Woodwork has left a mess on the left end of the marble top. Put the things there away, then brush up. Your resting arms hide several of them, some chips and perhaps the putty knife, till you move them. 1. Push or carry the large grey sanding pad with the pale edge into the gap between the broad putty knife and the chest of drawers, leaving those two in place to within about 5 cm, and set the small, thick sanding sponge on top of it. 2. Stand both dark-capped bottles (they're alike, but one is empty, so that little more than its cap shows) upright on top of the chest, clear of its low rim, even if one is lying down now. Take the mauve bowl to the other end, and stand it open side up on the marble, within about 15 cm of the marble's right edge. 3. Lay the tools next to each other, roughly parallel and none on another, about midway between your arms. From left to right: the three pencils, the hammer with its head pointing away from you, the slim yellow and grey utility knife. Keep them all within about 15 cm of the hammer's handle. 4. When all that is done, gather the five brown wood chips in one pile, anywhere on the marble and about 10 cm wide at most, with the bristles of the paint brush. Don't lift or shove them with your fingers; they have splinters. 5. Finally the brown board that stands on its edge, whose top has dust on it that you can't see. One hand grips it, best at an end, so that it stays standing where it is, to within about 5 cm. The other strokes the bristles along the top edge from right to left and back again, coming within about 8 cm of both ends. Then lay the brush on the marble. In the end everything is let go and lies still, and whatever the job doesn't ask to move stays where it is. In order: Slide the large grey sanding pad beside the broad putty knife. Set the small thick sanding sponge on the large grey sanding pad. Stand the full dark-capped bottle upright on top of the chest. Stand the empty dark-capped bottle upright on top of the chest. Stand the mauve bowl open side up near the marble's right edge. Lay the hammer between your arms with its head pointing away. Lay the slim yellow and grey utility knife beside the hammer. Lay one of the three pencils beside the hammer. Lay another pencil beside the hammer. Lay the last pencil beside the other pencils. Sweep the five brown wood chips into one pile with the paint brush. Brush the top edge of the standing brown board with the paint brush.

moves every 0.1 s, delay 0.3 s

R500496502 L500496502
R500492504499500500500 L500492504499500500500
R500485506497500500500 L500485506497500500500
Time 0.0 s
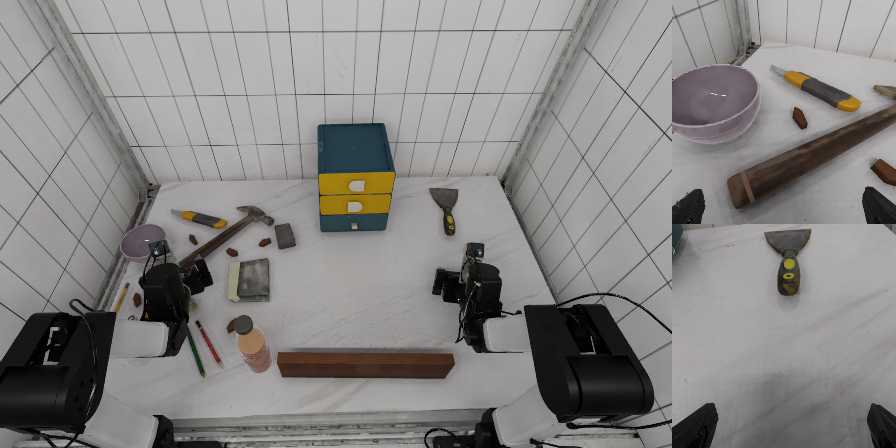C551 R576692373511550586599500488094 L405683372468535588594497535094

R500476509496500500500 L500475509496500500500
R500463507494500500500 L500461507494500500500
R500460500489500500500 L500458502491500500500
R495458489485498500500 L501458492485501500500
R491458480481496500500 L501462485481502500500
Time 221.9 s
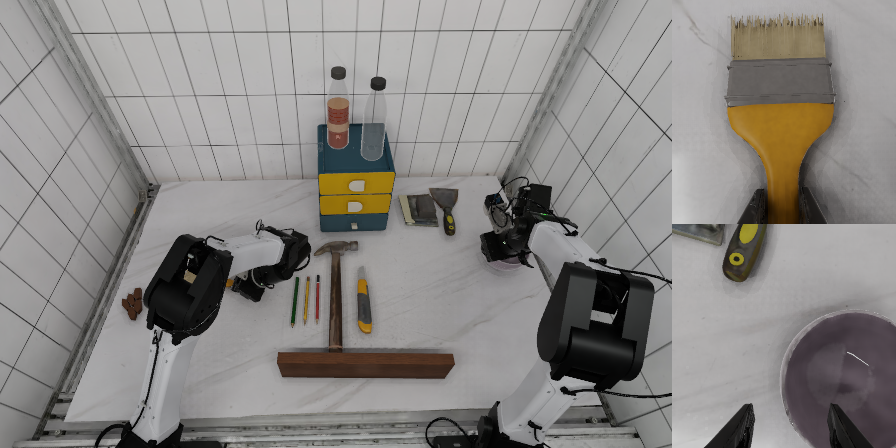C551 R596680384503587549598487516052 L435701369429568518525500597020

R478506425478535534500 L526438495487516494490
R472512420474537536500 L539426492481526493490
R468511421473539536500 L554433484475539492490
R466506423473541535500 L561445477472546493490
R463500426472542534500 L562461472471552494490
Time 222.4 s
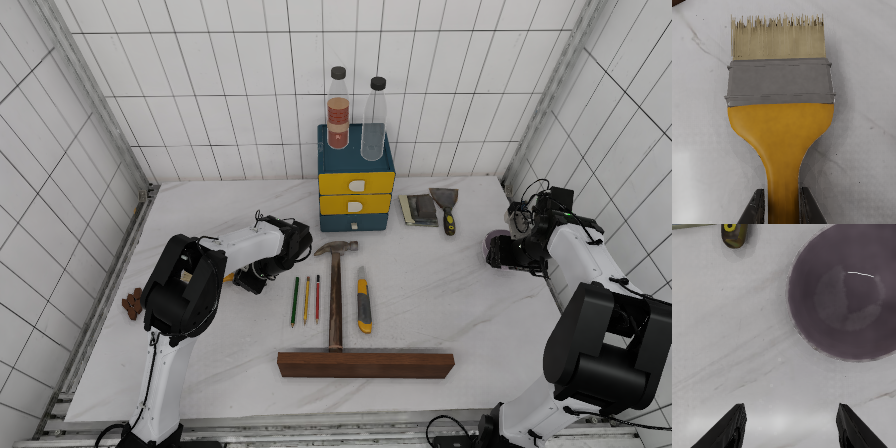C551 R594678365490593534597516482058 L441690371434573520533504594020

R461496429471542533500 L563469473474554493490
R459492433470542532500 L563469472477556493490
R458490434468542531500 L563466471481557491490
R457487437467541530500 L563462469485559491490
R456484439465541530500 L563460467488560490490
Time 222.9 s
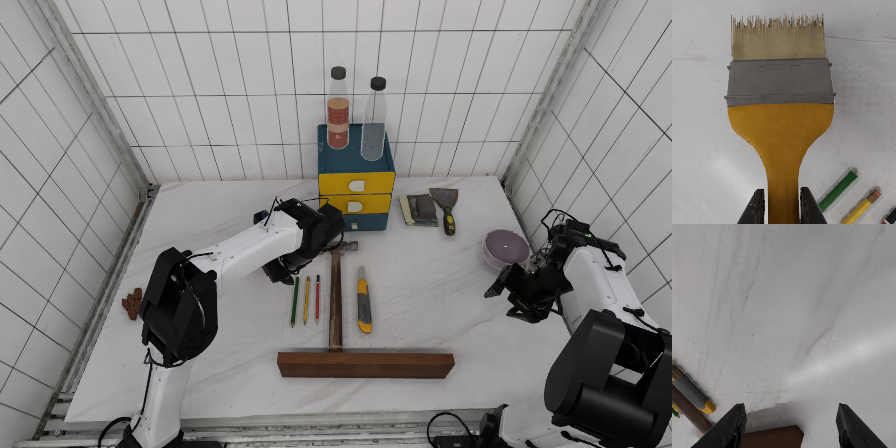C551 R584678338466593515561534428058 L470677363460587529585523548020

R457484445466538528500 L563458466491560490490
R458484450468535526500 L563457464494561489490
R459492461473527521500 L560455461496561489490
R460499470478520517500 L558453458498561488490
R467504480484513512500 L555450456500561487490
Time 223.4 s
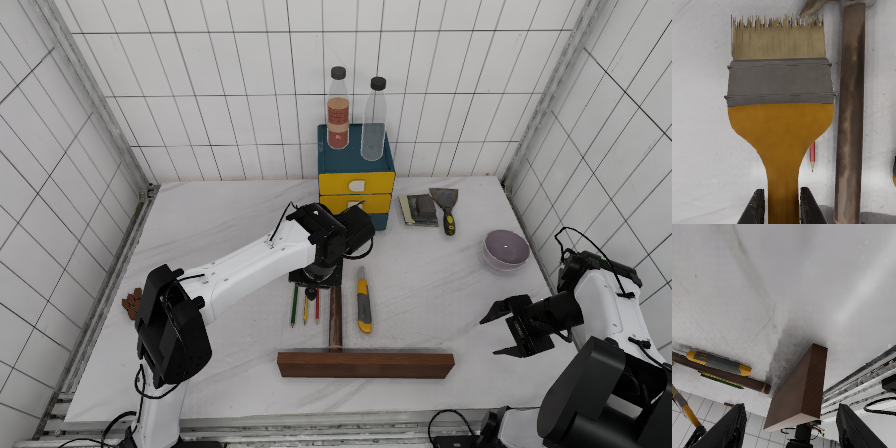C551 R574676321447585506517517403058 L490669351486594531597520484020

R474505487489508509500 L553450453502562487490
R484502493493506506500 L549458449500562490490
R490499495495504505500 L546466446498562493490
R492497495496503504500 L539472447497557496490
R492497493496502504500 L532482449496553499490
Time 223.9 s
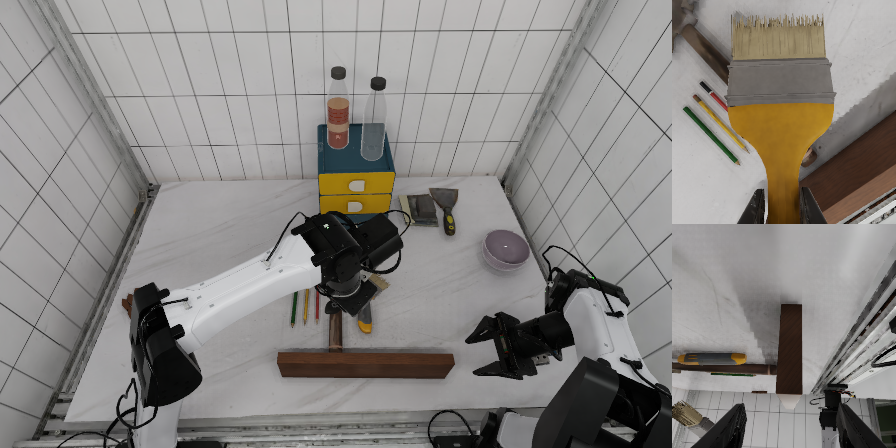C551 R565678314438579502499502400058 L510657332516596523556510418020

R492497493496501504500 L522502460493541504490
R492497493497501504500 L513515469492531508490
R492497493497501504500 L507518480492519508490
R492497493496501504500 L503514487493512506490
R493498492496501504500 L503504490495507501490
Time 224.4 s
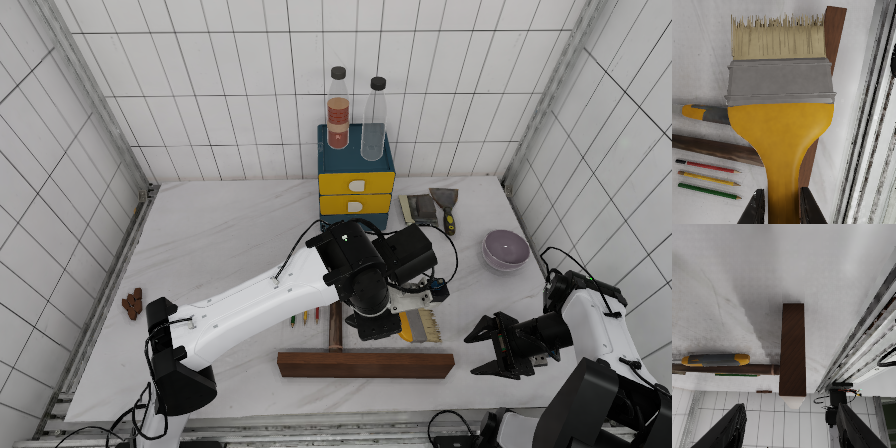C551 R565678315438579503498502400058 L520655318520598508507506400020

R493498492496500504500 L504496492496505498490
R492498492496500504500 L506492493497504496490
R492498492496500504500 L507492493497503495490
R493498492496501504500 L507493494497503495490
R493498492496501504500 L507494494497503496490
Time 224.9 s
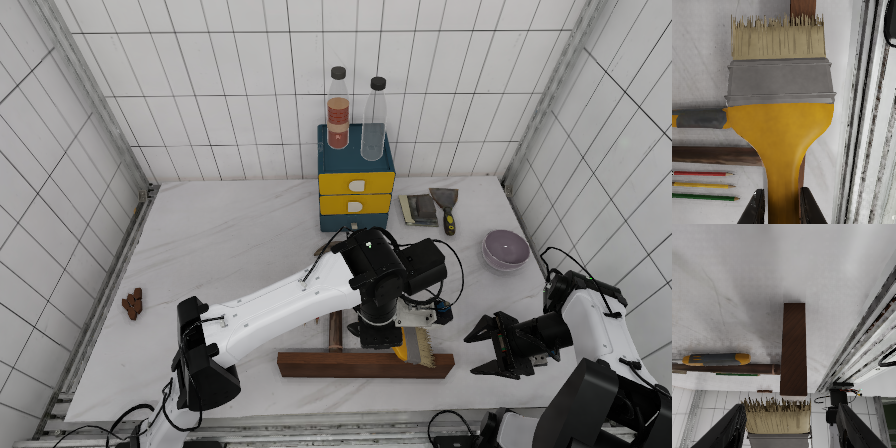C551 R565678315438579503497502400058 L519659317513599503501503400020

R492498492496500504500 L507494494497503496490
R492498492496500504500 L507494494497503496490
R493498492496500503500 L508494494498503495490
R493498492496500504500 L508495494498503495490
R493498492496500504500 L508495494497503495490
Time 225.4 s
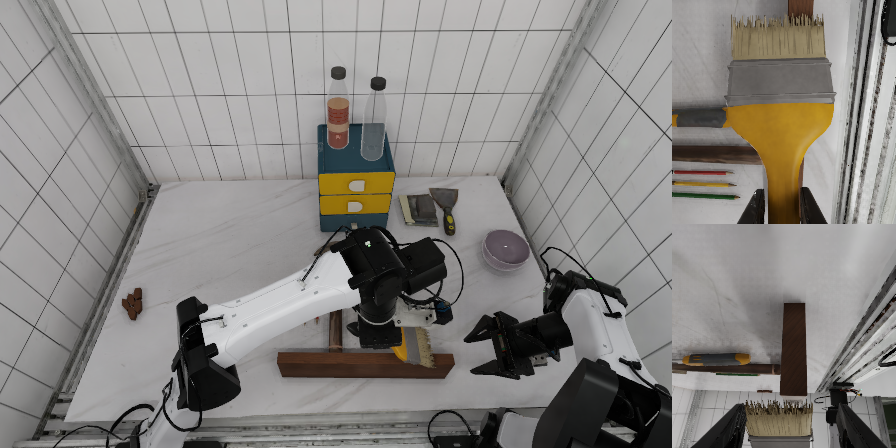C551 R565678315438579503497502400058 L519659317513599503501503400020

R492498492496500504500 L508495494497503496490
R492498492496501504500 L508495494498503495490
R493498492496501504500 L508495494498502495490
R493498492496500504500 L508495494498502495490
R493498492496500504500 L508495495498502495490
R492498492496500504500 L508494495498502495490
R493498492496501504500 L508494495498503495490
R493498492496501504500 L508494495498502495490
R493497492496501504500 L508494495498502495490
R492497492496500504500 L508494495498502495490
R492498492496500504500 L508494495498502495490
R493498492496500504500 L508494495498502495490
R493497492496500503500 L508494495498502495490
R493498492496501504500 L507495496499502496490
R493498492496501504500 L505495498499502497490
R492497492496500504500 L503495499
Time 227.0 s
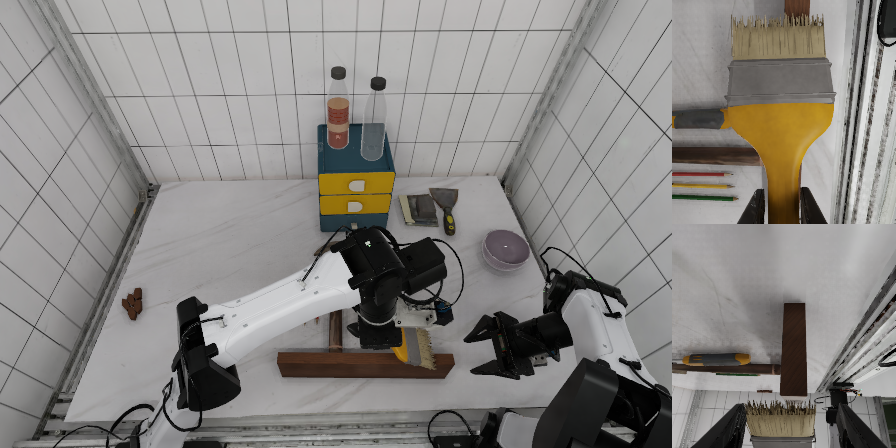C551 R565678315438579503497502400058 L520659316514599502500502400020

R492498492496500504500 L503495499
R493498492496500503500 L502497500
R493498492496500504500 L502497500
R493497492496500504500 L502497500
R488500492496501504500 L502497500
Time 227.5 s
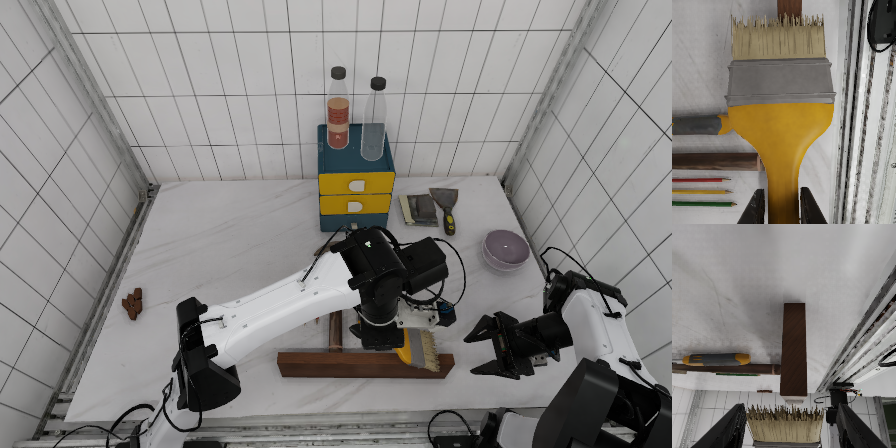C551 R565678315438579503497502400058 L521658316516599501499501400020

R483502493495501505500 L502497500
R474509493495501505500 L502498500
R469514494495501505500 L501498500
R469517495496502504500
R472518498497504504500
R476517499497505503500
R479516500497505503500
R484512500497504503500
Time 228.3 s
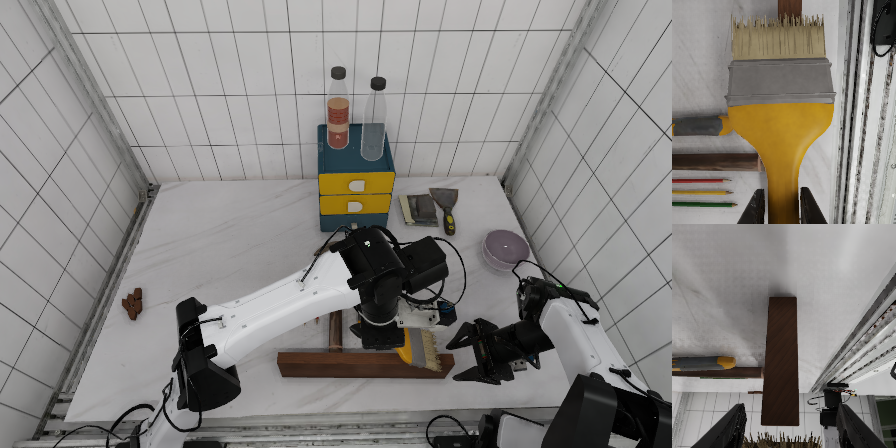C551 R555684313437577499501500400058 L521658316517599501499501400020

R487509500497504503500
R491505498497503503460
R493502496497502502460
R495500495497502502460
R496500493496501502479
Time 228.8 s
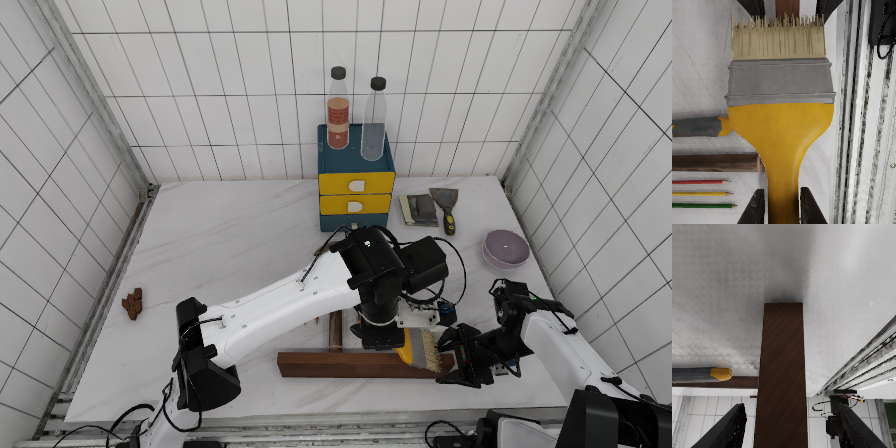C551 R550689314436577501498500400031 L521658315517599500499501400020

R496500493497501502479
R496500494497501502479
R496500494497501502490
R496500494496501502490
R496500494496501502490 L499497500501500498490
R496500494497501502490 L498494500501500496490
R496500494496501502490 L492500499501500497490
R496500494496501502490 L486502498
R497500494497501502490 L488504497501500498490
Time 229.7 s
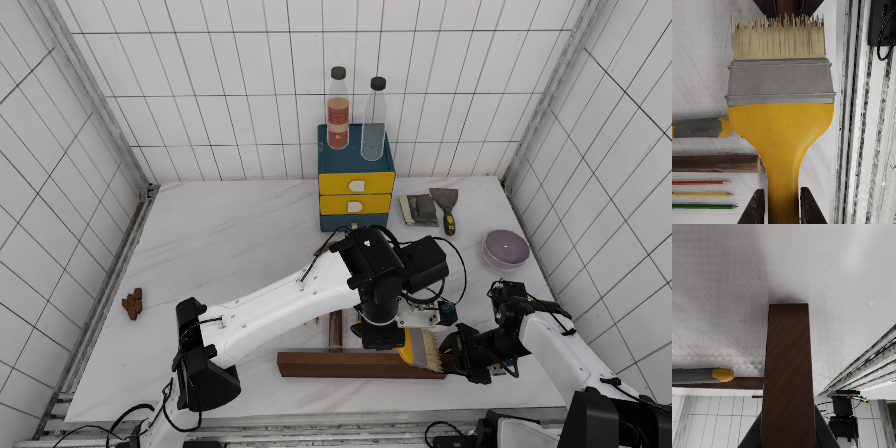C551 R549689314436577502498501400022 L521659316517598500498501400020

R499500495498501501490 L493505498501500497490
R499500495 L498507500
R498501494 L498509501
R498500494 L499508501
R498500494 L498507501
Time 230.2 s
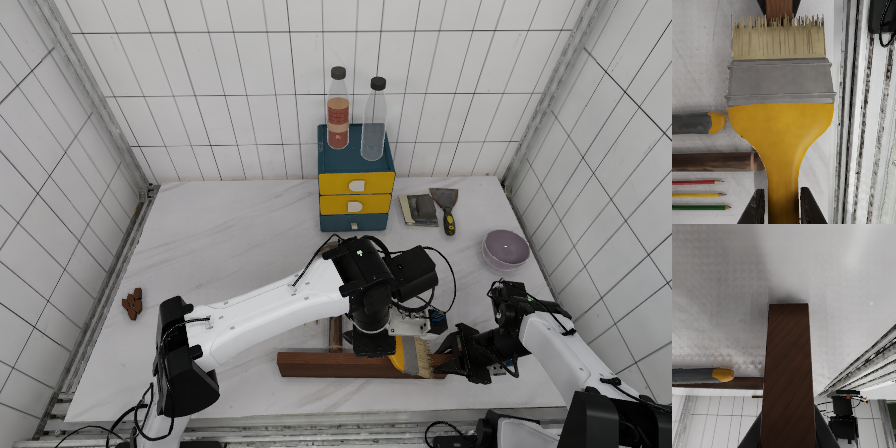C551 R549689314436577502498501400022 L518662314518598500498501400020

R498501494 L497506501
R498500494 L496506501
R498500494 L496505501
R498500494 L495505501
R498500494 L495505500
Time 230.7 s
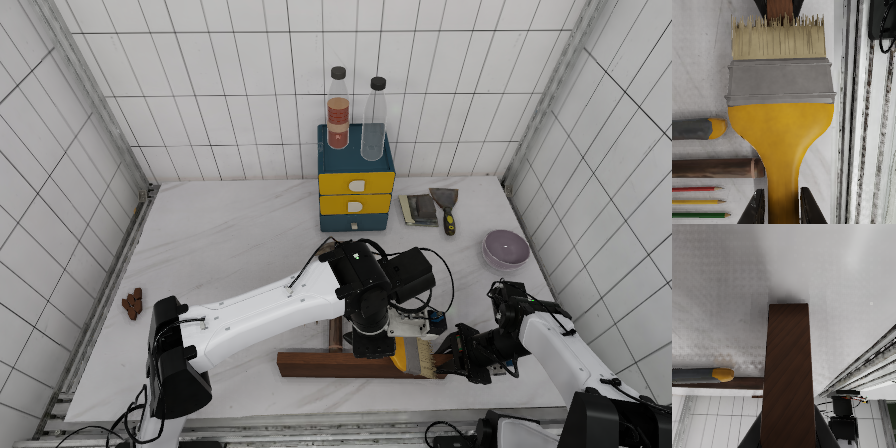C551 R549689314436577502498501400022 L518663314520598500498501400020

R498500494 L495505501
R498500494 L495505501
R498500495 L495505501
R498501495 L495505501
R498501495 L495505501
R498500495 L495505501
R499500495497501501490 L496505501
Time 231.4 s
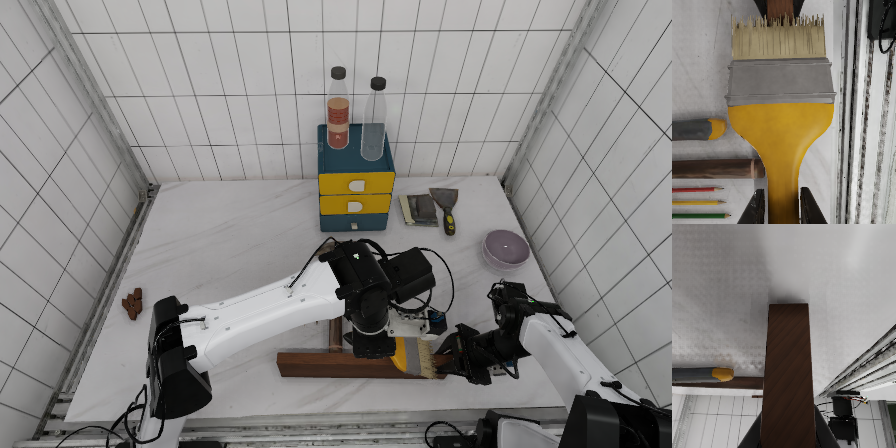C551 R549689314436577502498501400022 L518663314520598500497501400020

R499501495497501501490 L496504501
R498501495497501501490 L496504501
R498500495497500501490 L496504500
R498501495497501501490 L493504502
R499500496497501501490 L490504503501499501490
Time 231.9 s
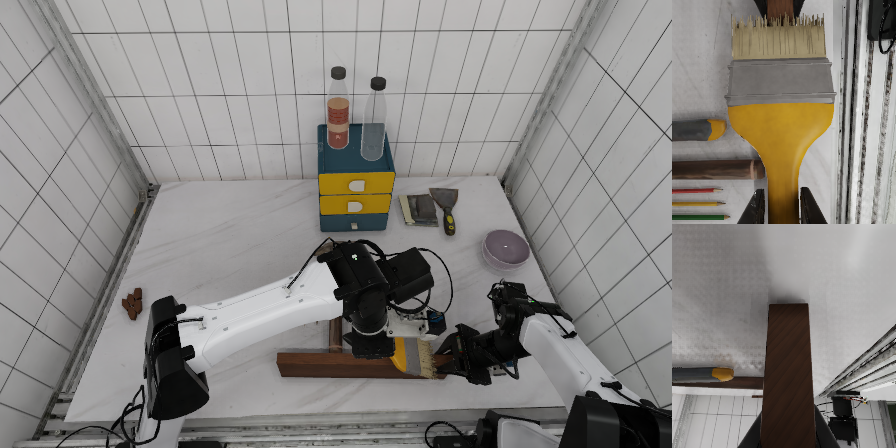C551 R549689314436577503498502400022 L518663314521598500498501400020

R499501496497501501490 L478504504501499502490
R499501496497501501490 L467503504501499504490
R498501495497501501490 L456502505501499506490
R498501495497501501490 L449501504501499508490
R498501496497501501490 L446501502501500509490
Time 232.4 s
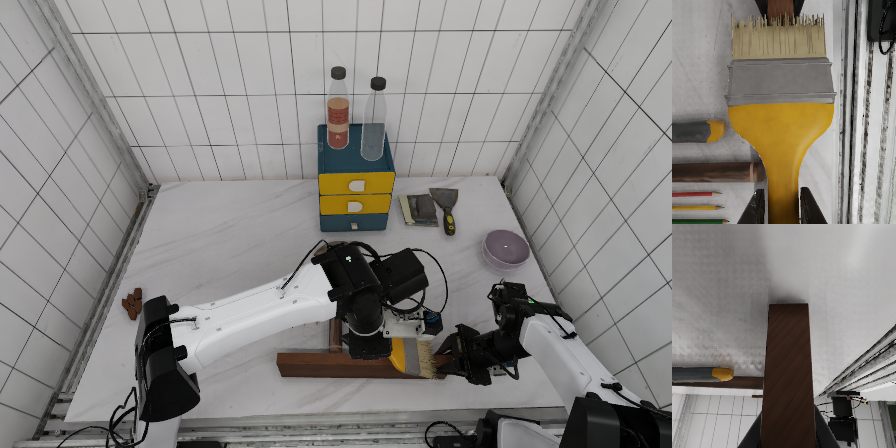C551 R549689314436577503498502400022 L514664314523597500498501400020

R499501496496501501490 L445500500501501509490
R499501496496501501490 L444500498500501510490
R499501496496501501490 L442500497500501511490
R499501496496501501490 L443499497500501510490
R499500496496501501490 L443499496500502510490
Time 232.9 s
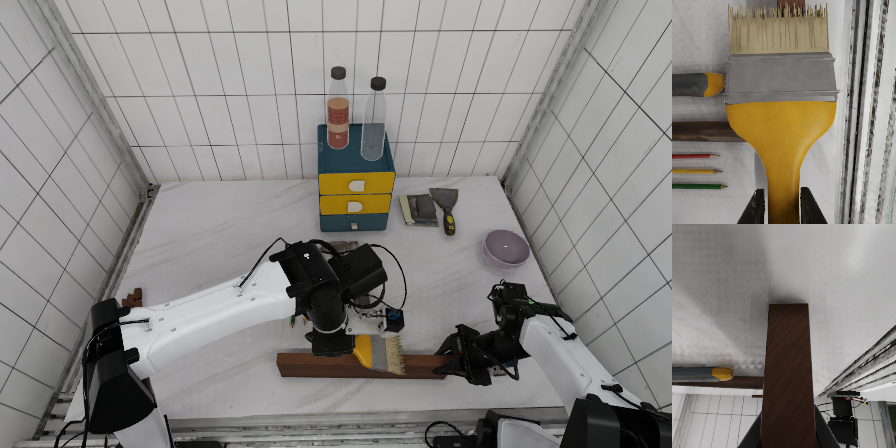C551 R549689314436577503498502400022 L497664316518598501500501400020

R499501496496501501490 L444499496499502510490
R499500496496501501490 L445499496499502510490
R499500496497501501490 L446498496499502509490
R498500496496501501490 L446498496499502509490
R498501496496500501490 L446498495499502509490
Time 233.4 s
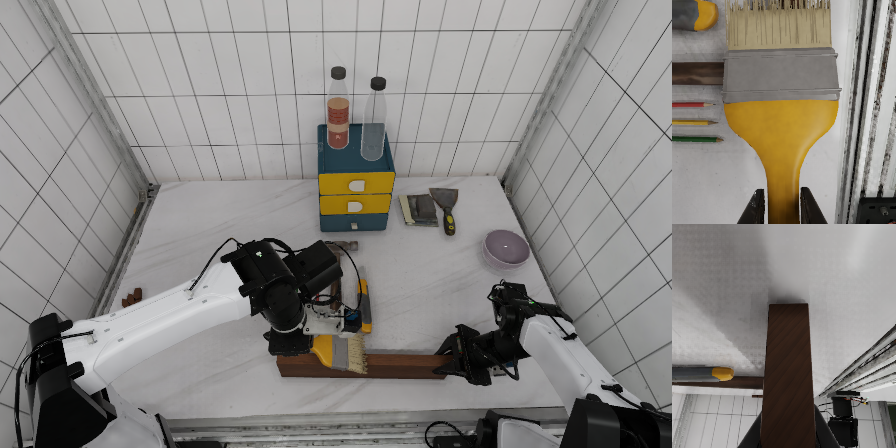C551 R549689314436577503498502400022 L480664316513599501500501400020

R499501496496501501490 L447498495499503509490
R499500496496501501490 L451498494499503509490
R499500496497501501490 L455498494498503508490
R499501496496501501490 L465498494498504507490
R499501496496501501490 L473498494498504507490
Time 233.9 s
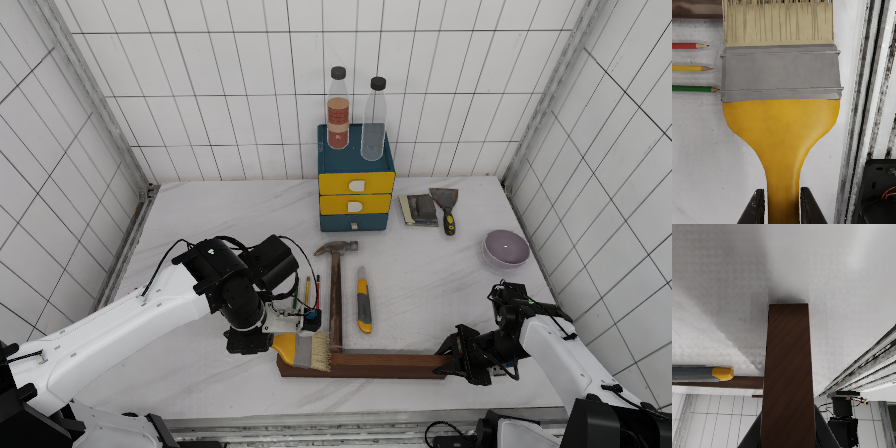C551 R549689314436577503498502400022 L463664316508600502501502400020

R499500496496501501490 L482498493498503506490
R498500496496500501490 L487499493498502505490
R499501496496501501490 L498498495499502503490
R499501496496501501490 L509497497500501501490
R499501496496501501490 L522498496499501499490
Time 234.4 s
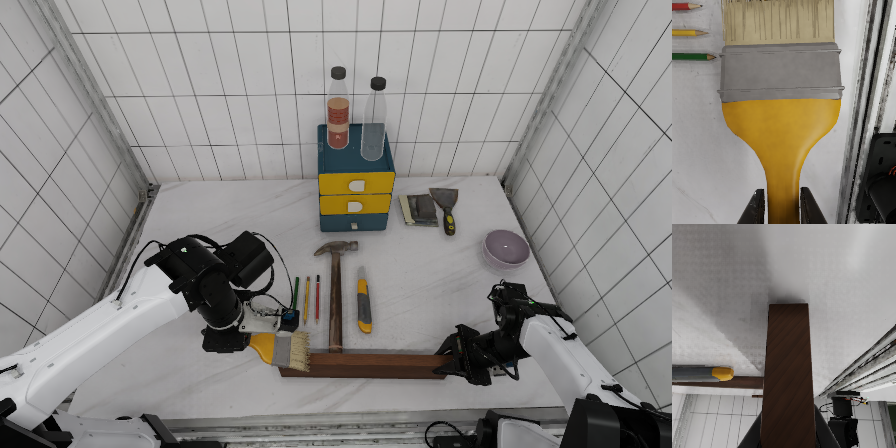C551 R549689314436577503498502400022 L456663317506600502500502400020

R499500496496501501490 L534499496498500498490
R499500496497501501490 L543500497498499497490
R499501496496501501490 L547501498498498496490
R498500496496500501490 L549501498499497494490
R498500496497500501490 L550501498499496494490
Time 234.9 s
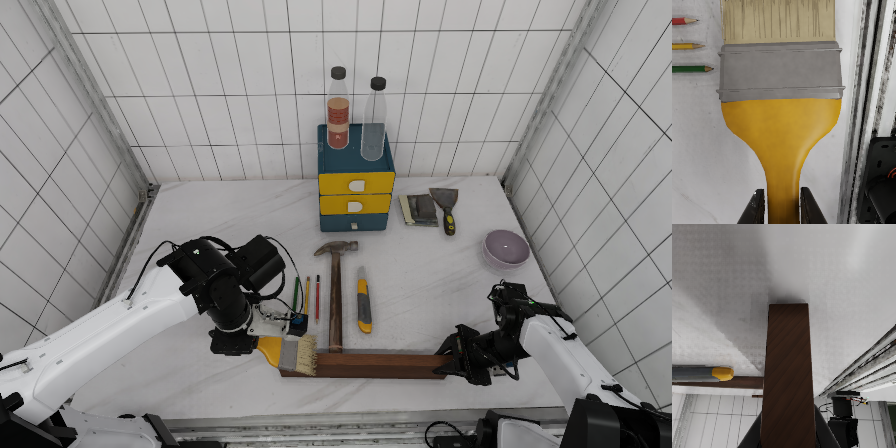C551 R549689314436577503498502400022 L462664316504600502496502400020

R499501496496501501490 L551501498499496494490
R499501496496501501490 L552501499498496493490
R499500496497501501490 L552501499498496493490
R499501496496501501490 L551501498498496493490
R499501496496501501490 L552501497498497494490
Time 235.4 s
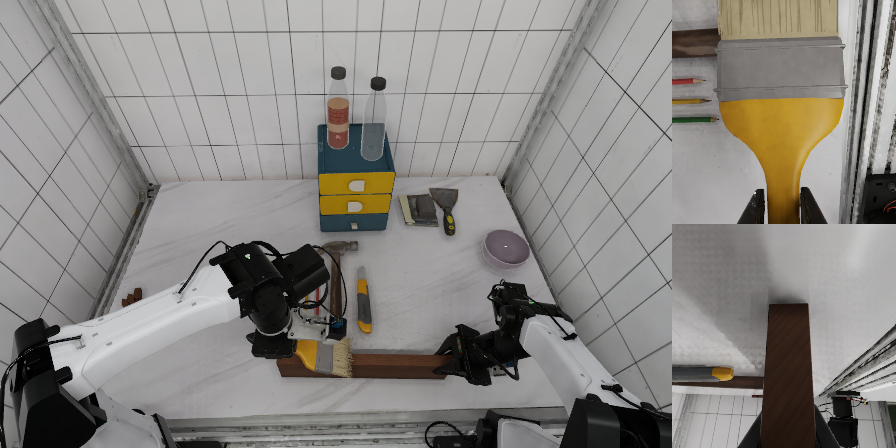C551 R549689314436577503498502400022 L480666315508600501495502400020

R499500496496501501490 L552501497498497494490
R499501496496501501490 L552501497498497494490
R498500496496501501490 L551502497499497494490
R498500496496500501490 L550502496499497494490
R499500496497501501490 L550502496498498494490
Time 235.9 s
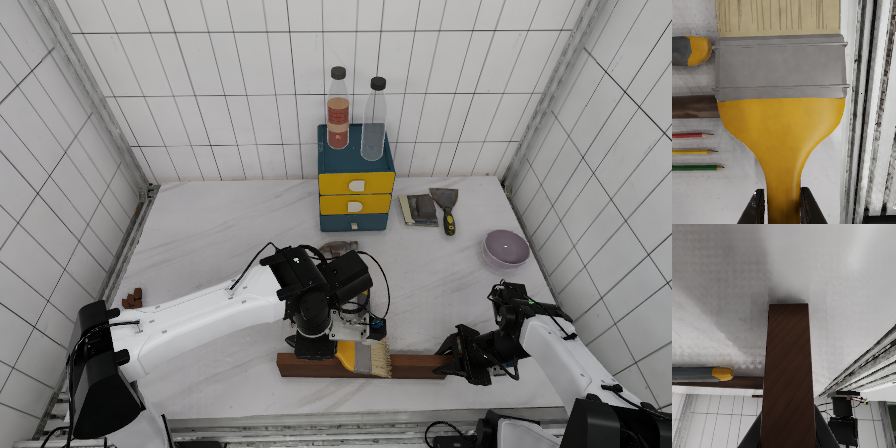C551 R549689314436577503498502400022 L497669315513599501496501400020

R499501496496501501490 L547502496498498494490
R499501496496501501490 L543502496498498495490
R499500496497501501490 L533501495498498496490
R499500496497501501490 L526500495498498497490
R499501496496501501490 L517499496498498498490
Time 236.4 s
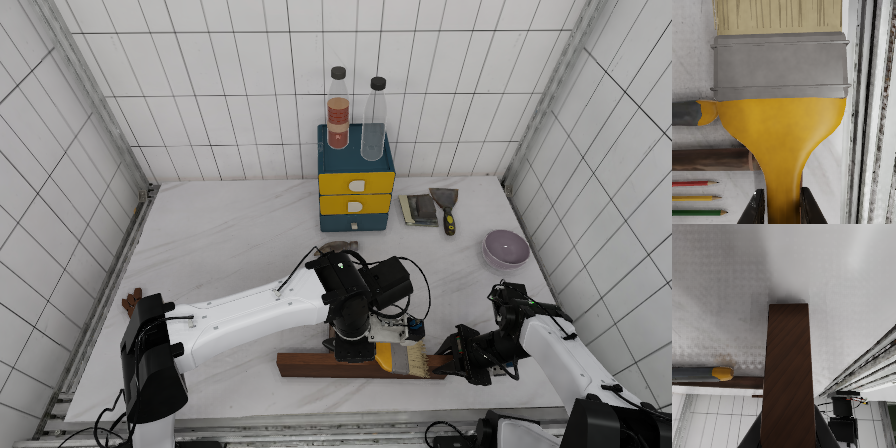C551 R549689314436577503498502400022 L513671315518598501497501400020

R498501496496500501490 L512498496498498498490
R498501496496500501490 L508498496
R499501496496501501490 L507498496
R499500496497501501490 L507498496
R499500496497501501490 L507498496
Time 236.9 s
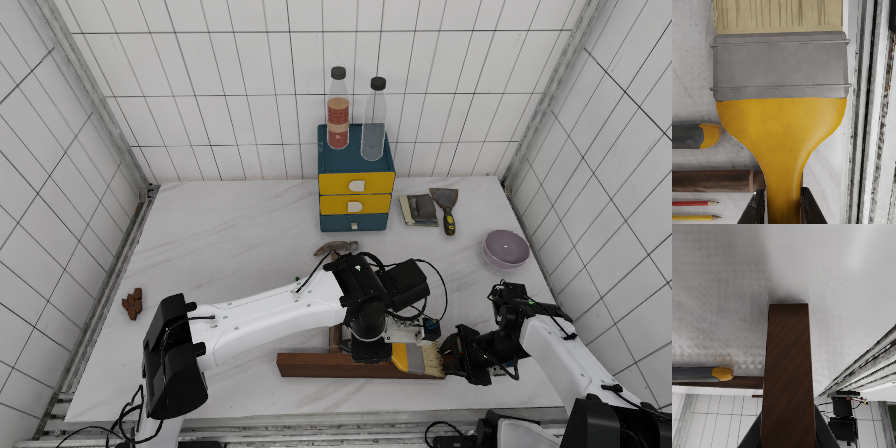C551 R549689314436577503498502400022 L518671315519598501498501400020

R499501496496501501490 L507498496
R499501496496501501490 L507498496
R499501496496501501490 L506498497
R498500496496501501490 L503499498
R498500496496501501490 L502499500
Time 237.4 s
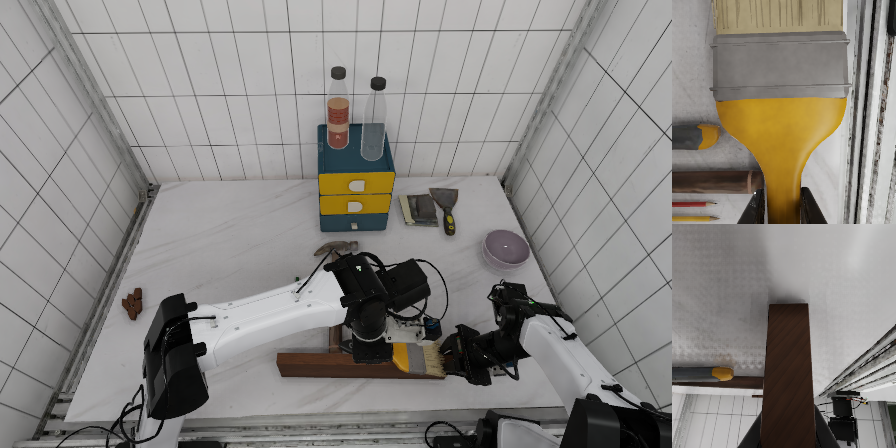C551 R549689314436577503498502400022 L519671314520598500499500400020

R499501496496501501490
R499501496497501501490
R499500496497501501490
R499500496497501501490
R499501496496501501490
R499500496497501501490
R498501496497500501490
R498500496497500501490
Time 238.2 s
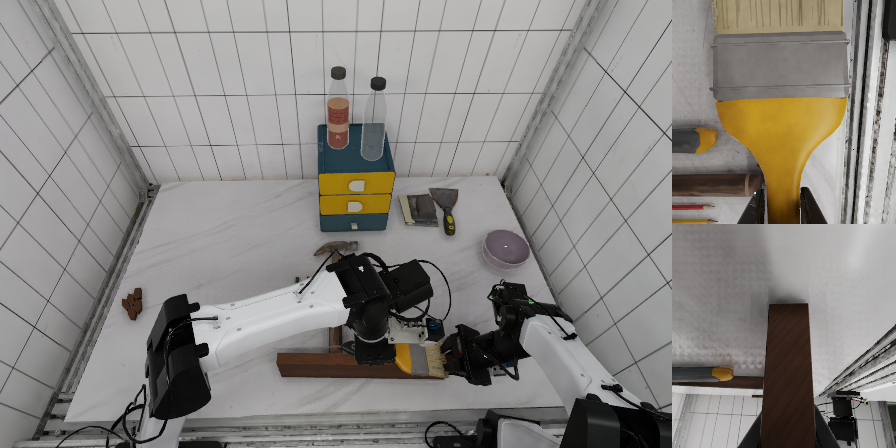C551 R549689314436577503498502400022 L519671314520598499499500400020

R498501496496500501490
R499500496497501501490
R499500496497501501490 L499495499500500501490
R499501496497501501490 L496490498
R499501496497501501490 L492478506501497502490
R499501496497501501490 L487468515502493502490
R499500496497500501539 L472469534504482500490
R498501496497500501539 L457477549505471499490
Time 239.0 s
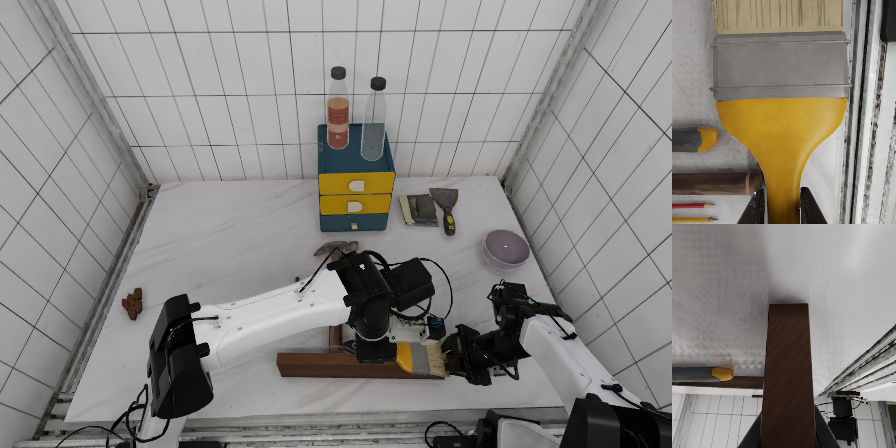C551 R549689314436577503498502400022 L521667315521598500500500400020

R498500496497500501531 L440494561506462500490
R499500497 L436497564508458498490
L437503559511458495490
L440509555512458493490
R504494500 L438517549512458493490
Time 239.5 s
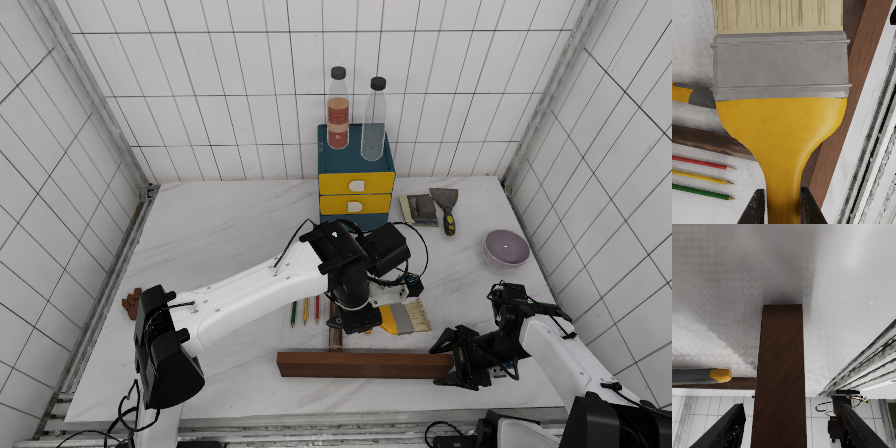C551 R549689313436577502497500400059 L507664331519598509532502405020

R509489501498499501500 L438520546513458492490
R517476501 L436521540515459492490
R523464502 L434521535516459492490
R524461498503497499500 L432521528517459492490
R521464492502495498500 L430521524517459492490
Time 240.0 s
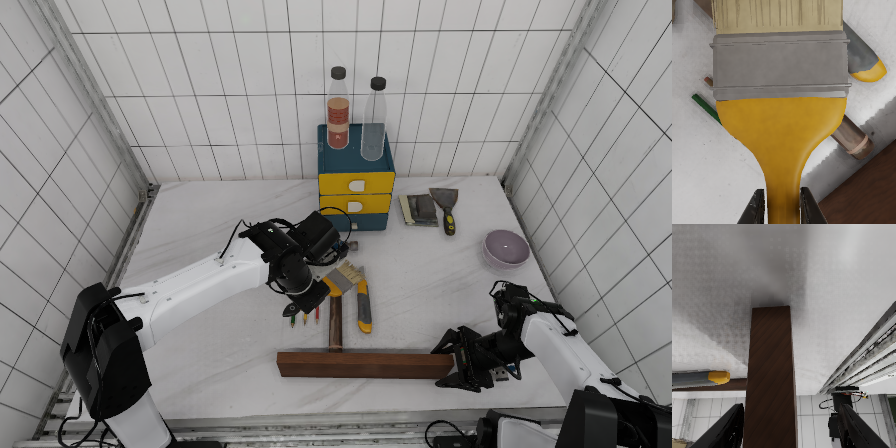C551 R551688313435576500495496400059 L481676345514596524576505435020

R515474488499494498500 L433520517517461493490
R511480489499494499500 L436518512517464494490
R507489491498495499500 L448516509516470495490
R505493493499495498500 L456515507515475496490
R503496495500496498500 L472517508512483498490
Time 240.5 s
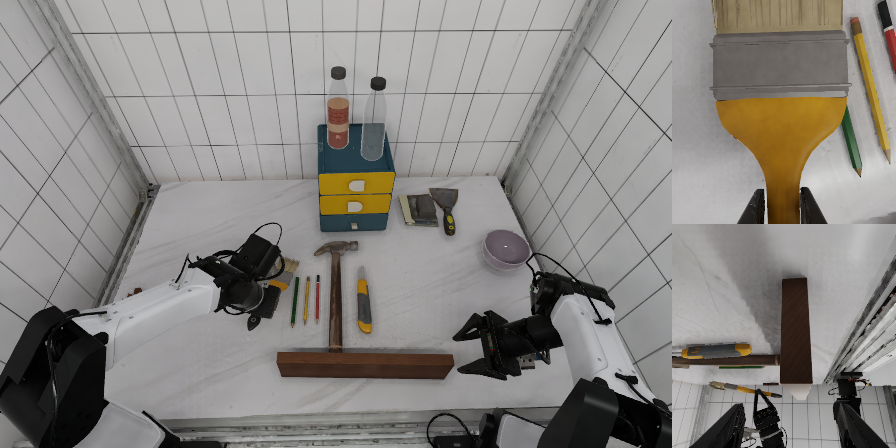C551 R559675314435576504493499400059 L454690348504592538598504479020

R504497498501496498500 L482520508510489500490
R504497499501497497500 L489515509508493501490
R504497499501497497500 L491513508507495502490
R504497500501498497500 L490510506506496503490
R504497500501498497500 L489509504505496503490
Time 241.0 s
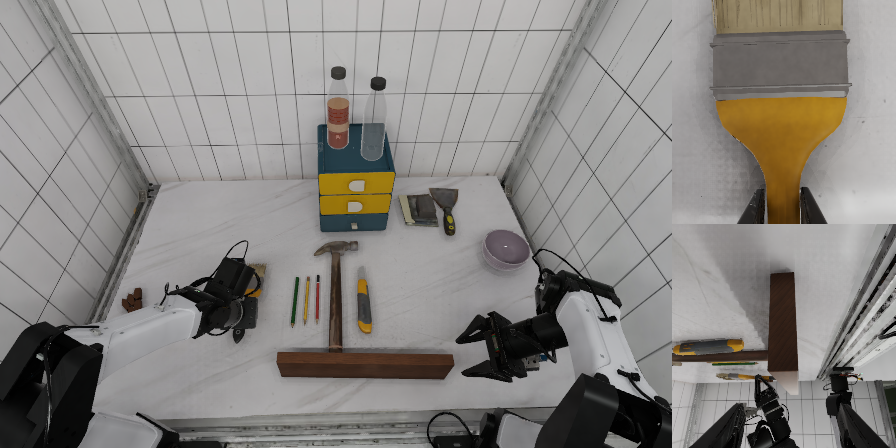C551 R559674313434575501495498400059 L445699348500589545600500499020

R504497500501498497500 L489509502504497504490
R504497500501498497500 L488510501503497504490
R504497500501498497500 L488510498502497504490
R504498500501498498500 L487510496501497505490
R502499499 L487504495500497505490
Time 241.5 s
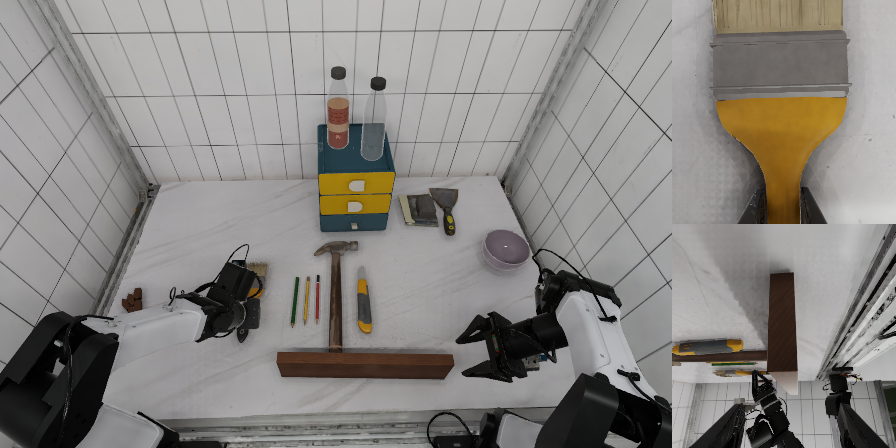C551 R559674313434575501496498400059 L446702350501587549600499500020

L487498496500497505490
L487494495499497505529
L487489494499498505529
L490476491500498504524
L491464487501499504500
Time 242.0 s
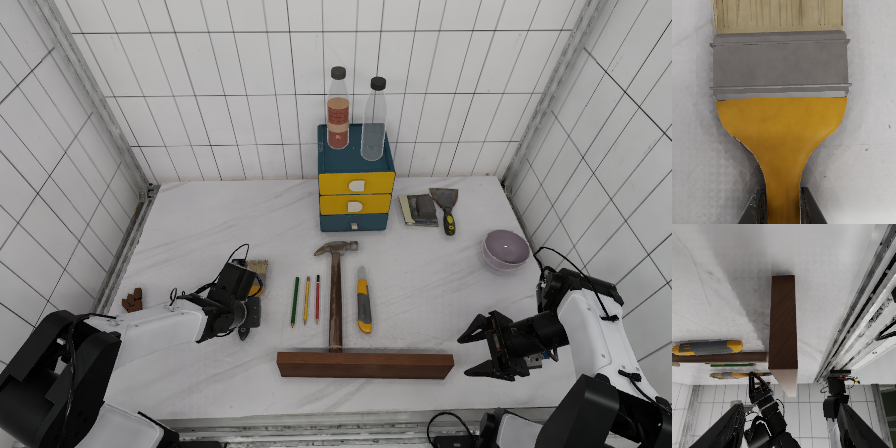C551 R560674313435576501497499400059 L446702351501587550600498501024

L493449488501499503500
L492443487500499504500
L491452487498499504500
L489463485496499505500
L487479484495499506500
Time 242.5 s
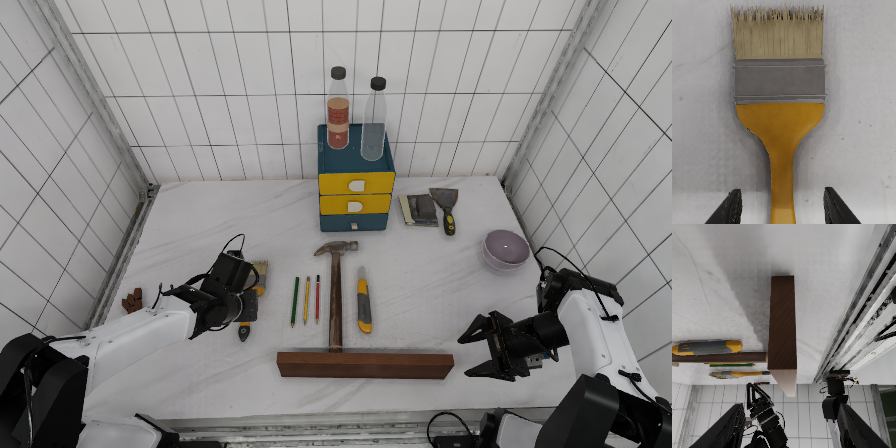C551 R560674312435576501498499400059 L447686351503585552600497501048

L487487485495499506500
L488493487497499505500
L490495490499499504500
L491496492500499503500
L492495494501499503500
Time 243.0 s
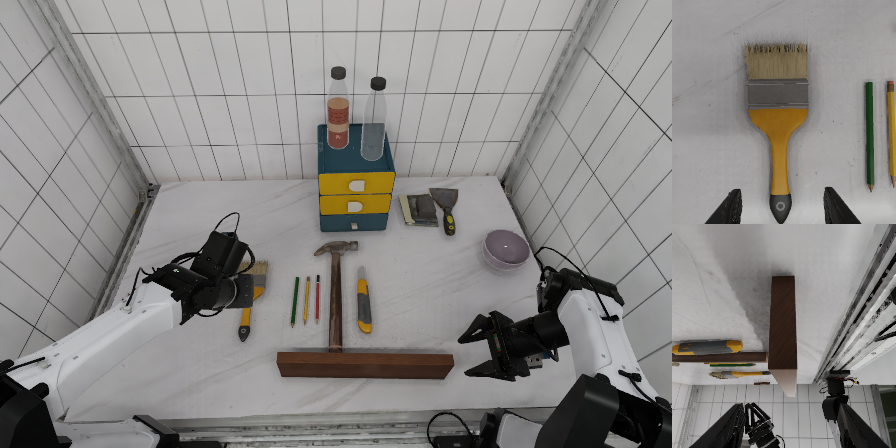C551 R560674313436576501497499400059 L446676349501587549600498501048

L493495495501499503500
L493494496502499503500
L493494496502499503500
L493494497502499502500
L492494497502499502500
